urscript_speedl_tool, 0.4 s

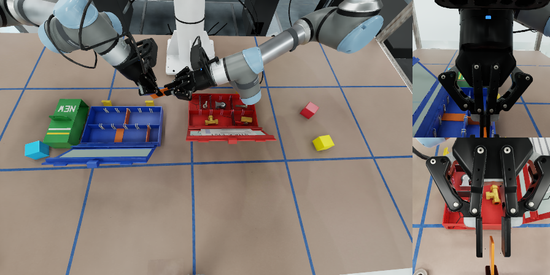R -149 518 416, 42 91 2, 5 0 -100, 3. L -111 501 417, -91 42 -4, -4 0 100, 25. Camera 704, 4 91 42, 100 -5 0

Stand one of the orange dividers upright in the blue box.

speedl(in_tool([0.000, -0.001, 0.000, 0.00, 0.00, 0.00]), a=5) # right
rq_move(255) # right
speedl(in_tool([0.000, 0.001, -0.025, 0.00, 0.00, 0.00]), a=5) # left
rq_move(184) # left
